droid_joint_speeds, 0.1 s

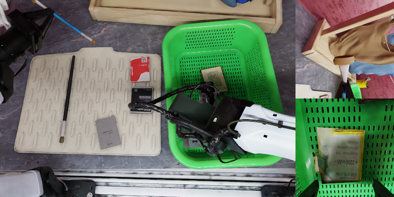R joints 61 91 52 -46 8 57, 158 -78 31, 19 -1 -98, 6 -100 2, 83. L joints 18 83 40 26 47 -56, 407 305 199, 84 -50 -19, -3 -41 91, 5. Camera 7 11 705, 34 9 -94, 3 -100 -8

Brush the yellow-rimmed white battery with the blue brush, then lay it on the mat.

[0.01, 0.03, -0.03, 0.06, 0.00, 0.01, 0.13, 0.00, 0.00, 0.00, 0.00, 0.00, 0.00, 1.00]
